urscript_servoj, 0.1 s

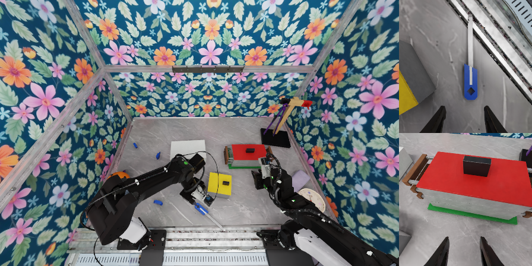R joints 20 48 14 1 6 5, 272 -228 105, 80 17 -57, 21 -98 0, 36. L joints -43 91 58 -55 27 86, 145 66 85, -30 -34 -89, -77 64 1, 48. Camera -44 63 804, 63 0 -77, 0 -100 0
servoj([0.3485, 0.8460, 0.2495, 0.0140, 0.1088, 0.0853]) # right
rq_move(156) # right
servoj([-0.7577, 1.5809, 1.0115, -0.9602, 0.4728, 1.5091]) # left
rq_move(123) # left

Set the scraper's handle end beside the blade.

rq_move(155) # right
servoj([-0.7790, 1.5467, 0.9457, -0.9105, 0.4581, 1.4983]) # left
